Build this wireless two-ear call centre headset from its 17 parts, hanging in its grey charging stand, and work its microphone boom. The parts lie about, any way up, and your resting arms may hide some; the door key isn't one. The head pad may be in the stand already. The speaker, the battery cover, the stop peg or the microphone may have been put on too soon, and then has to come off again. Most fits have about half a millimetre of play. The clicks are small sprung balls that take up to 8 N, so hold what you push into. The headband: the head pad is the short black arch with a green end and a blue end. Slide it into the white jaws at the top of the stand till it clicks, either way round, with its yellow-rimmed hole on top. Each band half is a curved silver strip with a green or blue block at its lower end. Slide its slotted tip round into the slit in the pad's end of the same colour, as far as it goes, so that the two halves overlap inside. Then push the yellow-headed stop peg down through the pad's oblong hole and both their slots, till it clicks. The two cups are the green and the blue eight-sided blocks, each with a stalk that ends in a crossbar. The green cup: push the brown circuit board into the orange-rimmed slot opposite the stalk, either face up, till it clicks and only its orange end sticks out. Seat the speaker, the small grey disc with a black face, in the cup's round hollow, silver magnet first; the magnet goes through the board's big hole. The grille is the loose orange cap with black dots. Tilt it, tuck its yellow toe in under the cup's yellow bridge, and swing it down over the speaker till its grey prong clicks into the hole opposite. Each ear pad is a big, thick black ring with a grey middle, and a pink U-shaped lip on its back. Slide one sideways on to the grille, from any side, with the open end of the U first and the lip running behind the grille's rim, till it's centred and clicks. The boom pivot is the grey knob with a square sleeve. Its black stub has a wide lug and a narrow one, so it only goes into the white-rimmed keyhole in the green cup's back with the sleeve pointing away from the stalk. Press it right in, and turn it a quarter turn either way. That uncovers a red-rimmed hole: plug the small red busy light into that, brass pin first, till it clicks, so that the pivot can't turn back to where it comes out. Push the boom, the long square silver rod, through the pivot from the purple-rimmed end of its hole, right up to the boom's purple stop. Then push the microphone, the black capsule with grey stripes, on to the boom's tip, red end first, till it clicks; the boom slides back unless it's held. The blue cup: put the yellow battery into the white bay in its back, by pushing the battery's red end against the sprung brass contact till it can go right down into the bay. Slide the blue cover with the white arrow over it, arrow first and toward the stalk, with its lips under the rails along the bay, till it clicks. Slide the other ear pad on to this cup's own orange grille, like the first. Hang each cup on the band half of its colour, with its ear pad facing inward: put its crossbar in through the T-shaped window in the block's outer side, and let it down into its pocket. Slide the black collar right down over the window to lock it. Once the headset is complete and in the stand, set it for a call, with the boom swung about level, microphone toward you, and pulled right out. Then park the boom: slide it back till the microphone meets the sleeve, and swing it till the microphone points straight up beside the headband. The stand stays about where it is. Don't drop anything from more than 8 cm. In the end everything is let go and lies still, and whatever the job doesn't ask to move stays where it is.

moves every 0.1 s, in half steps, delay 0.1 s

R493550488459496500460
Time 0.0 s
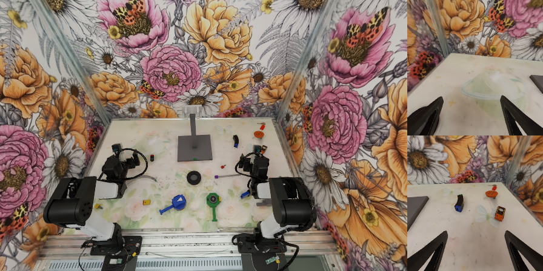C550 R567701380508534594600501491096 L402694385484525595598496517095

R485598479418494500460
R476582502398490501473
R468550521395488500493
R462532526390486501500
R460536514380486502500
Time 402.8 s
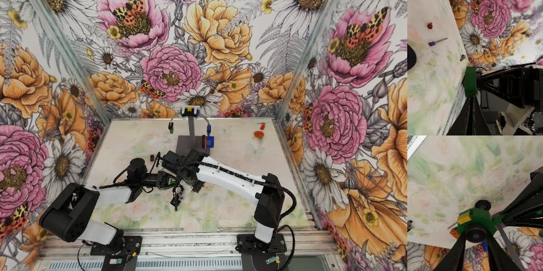C550 R490678337499597526418484555035 L477682337599511497510403477007

R502490499500500503511 L500514503494496505493
R502492499 L500510503495496504493
R499466493501506504500 L500508503497498503493
R496440488501512507500 L499506506
R519440521504538520500 L501506504
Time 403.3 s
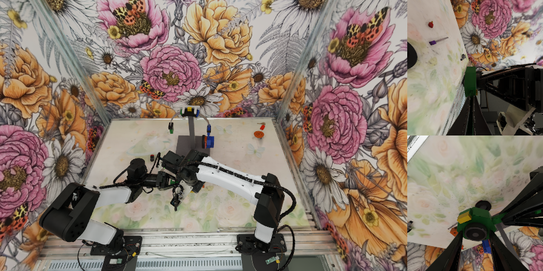C550 R490677337498597526420483557046 L477682337599511497510403478007

R545456556507560531500 L500504503500498500493
R582488583504578533500 L500502503
R599494603507588538500 L500502503
R596494605513590541500
R589496603516588541500 L501504502
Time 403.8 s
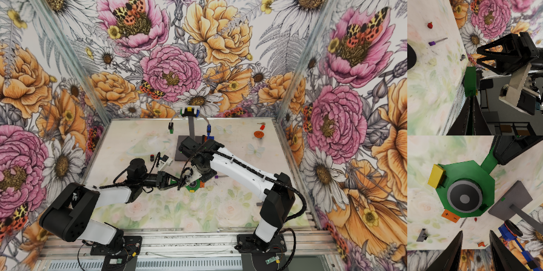C550 R508678352498596528458474587046 L477681337599510497509403477007

R584498604517588543540 L500504503498500501493
R584496610520588543540 L500502503
R585496611521588542521
R585494611522590544500 L501502502501500502493
R586496613524590542500
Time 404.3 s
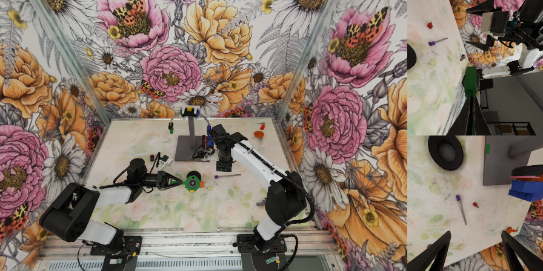C550 R531683371499594535520466592085 L477681337599510497509403477007

R588504614523590541500
R590512615521588539500
R590514615521588539500 L501498502
R593510615524590540500
R593502621529590539500 L501496502
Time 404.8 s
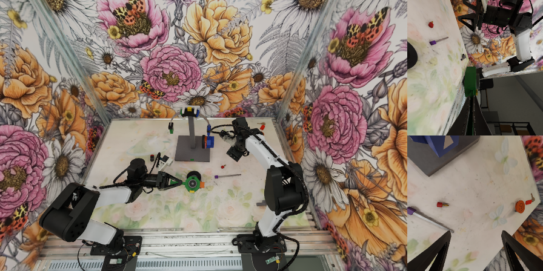C550 R553692387504591540573470561085 L477682337599511496510403478007

R592490626533590538500 L501494504
R594484629537590537500 L501494504
R597486630537592537500 L501494504
R601490624536592535500 L501496502
R602492623536588532500
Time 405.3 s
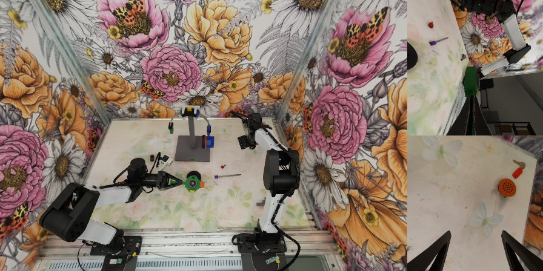C550 R574701407513588546599485501085 L477682337599511497510403478007

R604492622537586529500
R596486615538572521500
R587482610538560515500
R559490576528540509500
R539500551520524502500 L500498500
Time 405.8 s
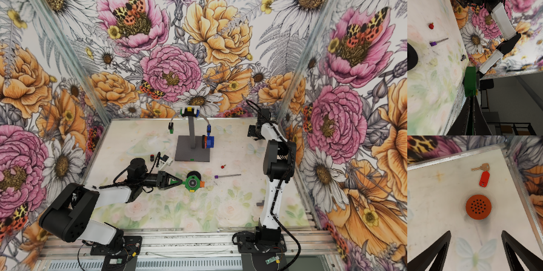C550 R588707423520584550593499464085 L477682337599511497510403477007

R522492531514514499500
R516480526513508497500
R515472524512506496500
R513470523512506496500
R513470523512506496500
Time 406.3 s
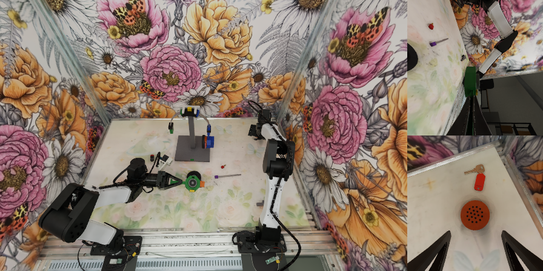C550 R589710423521584550592500461085 L477682337599511497510403477007

R513470523512504496500
R512472521512504496500
R510480515507502497500
R506488508
R504494502
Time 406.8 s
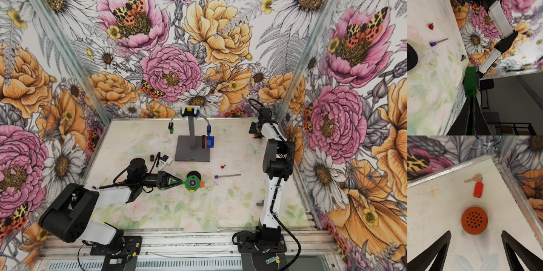C550 R590706427524581554591501459085 L477682337599511497510403477007

R502502499
R500504497
R499504498
R499504498
R499504498
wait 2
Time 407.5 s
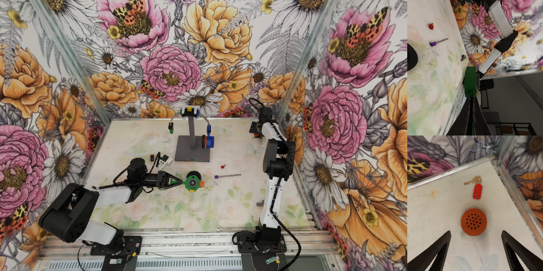C550 R590707427524581554591500459085 L477682337599511497510403477007

hold
R502512506498500491493
R506522511496500483493
R502532519495498481495
R500532523497498484500
R492522525500496487500
R489514522501494492500
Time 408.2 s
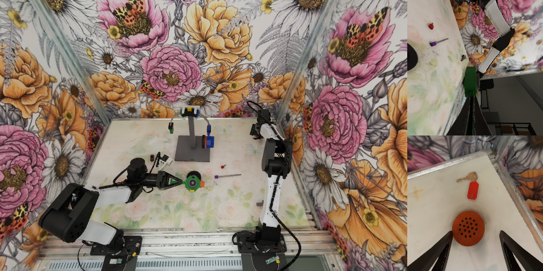C550 R592714428530581550590492458079 L477682337599511497510403477007

R491508518503494495500
R494506515505496496500
R494506512503496497500
R495512509
R495516507
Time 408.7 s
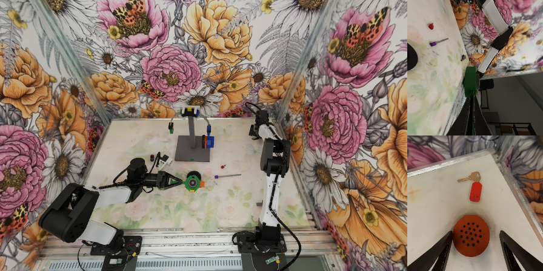C550 R592716430531581551591492458079 L477682337599511497510403477007

R496514508
R495508507
R494504505
R495502504
R495502504
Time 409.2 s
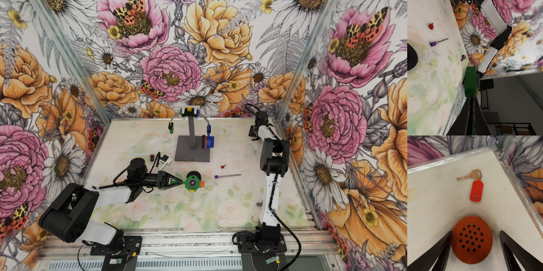C550 R592718430531580551591492458079 L477682337599511497510403477007

R494502502
R496502501
R494504499
R496504498
R495506497
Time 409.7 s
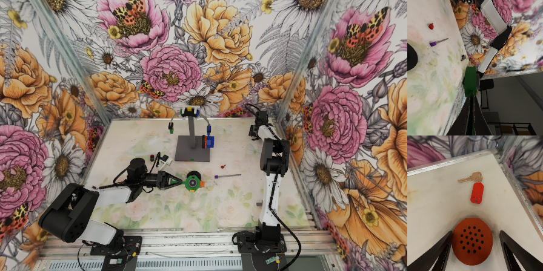C550 R593717431531579552591491459079 L477682337599511497510403477007

R495506497
R495506497
R497502497
hold
hold
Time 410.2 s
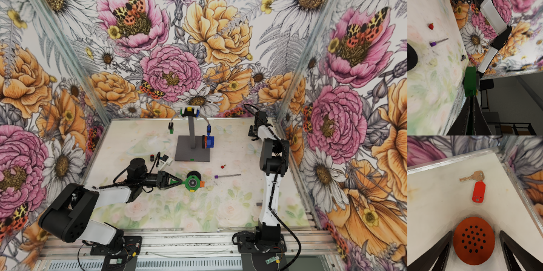C550 R592718431531580552591491460079 L477682337599511497510403477007

hold
hold
R502500499497500500460
R502500499497500500460
R502500499497500500460
R502500499497500500460
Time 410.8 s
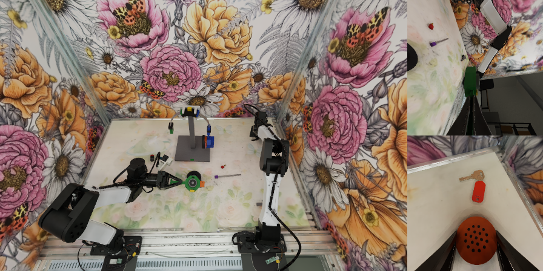C550 R592718431531580552591491460061 L477682337599511497510403477007

R500500500497500500460
hold
hold
hold
hold
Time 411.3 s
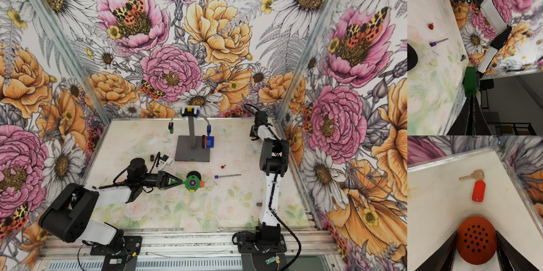C550 R592718431531580551591491460061 L477682337599511497510403477007

hold
R497474500499494498490
R493450501496486495490
R471422483497466490490
R447400466500448487490
R416394431499432486490
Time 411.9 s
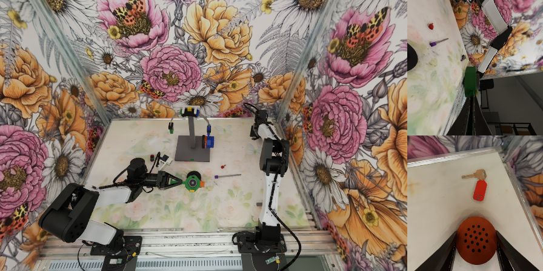C550 R590716427528583548595484471061 L477682337599511497510403477007

R398384418501422486490
R391388413504416486490
R392402415506414485490
R396418409504414486490
R396426407503414485490
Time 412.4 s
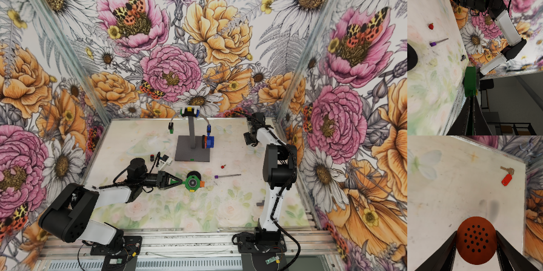C550 R573702408512585551595475520061 L477682337599511497510403477007

R395428402504414486490
R393430396504414486490
R393436391504414486490
R395440389504414486490
R395444387506414488490
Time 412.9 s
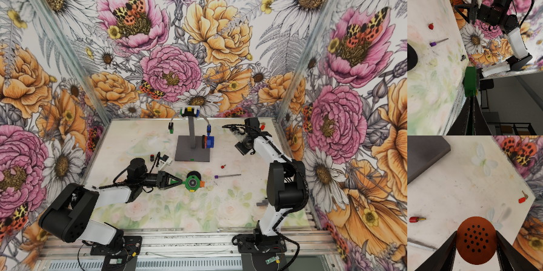C550 R554691391494585552568466565061 L477682337599511497510403477007

R397448385506414488490
R397452383507416489490
R397454383507416489490
R397458383507416489490
R400460383508416491490
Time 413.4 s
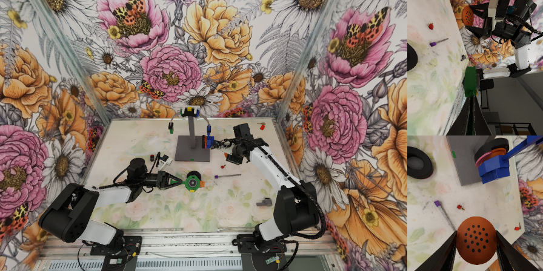C550 R533681373476585547522458588061 L477681337599511497510403477007

R403462383511416491490
R404464382511416491490
R403464383512416493490
R401464384513416494490
R399456391517416499490
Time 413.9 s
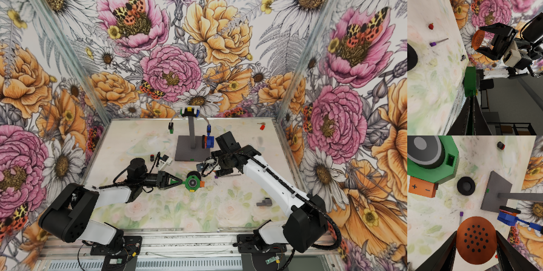C550 R509676351461586532464453581061 L477681337599511497510403477007

R397444395521418504490
R404446413520430509490
R412454427519442513490
R448488452508464509490
R475516472501482507490
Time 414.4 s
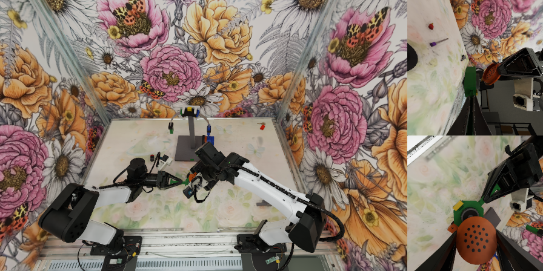C550 R493671337450584523437447557061 L477681337599511497510403477007

R490516488498492507490
R496512488497496505490
R494500492498496507490
R494496492498498510490
R494496492498498510490
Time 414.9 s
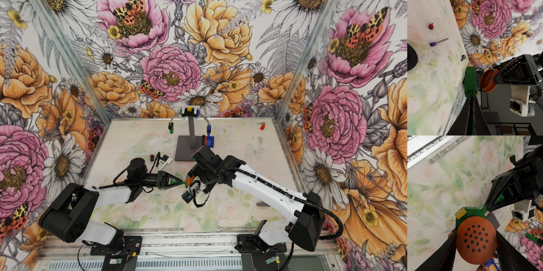C550 R492673337450584521435448555061 L477681337599511497510403477007

R494496492499498508490
R497496493498498507490
R499492496
R502492496
R502492496
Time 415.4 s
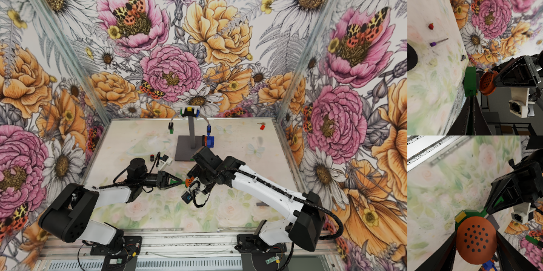C550 R491674336448583520436447555061 L477681337599511497510403477007

R502494496
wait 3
R500504500
R500506500
R498508501
R500508503497500497490
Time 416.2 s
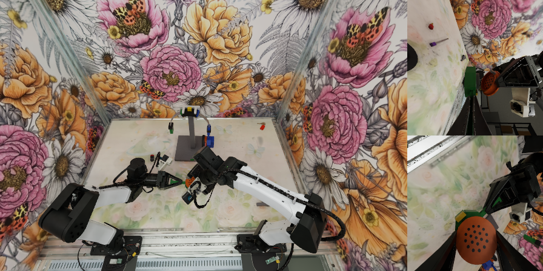C550 R491673336447583520436446555061 L477681337599511497510403477007

R498508504
R497510503
R496512501496500495490
R497514503496500495490
R497516503496500495490
R497516503496500495490
R497514503
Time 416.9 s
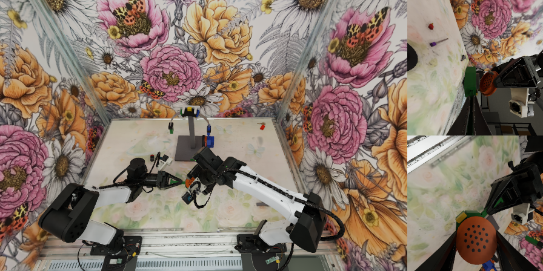C550 R491674336448583519436447555061 L477681337599511497510403477007

R497514503
R497512503
R497512503
R497512503
R497508503
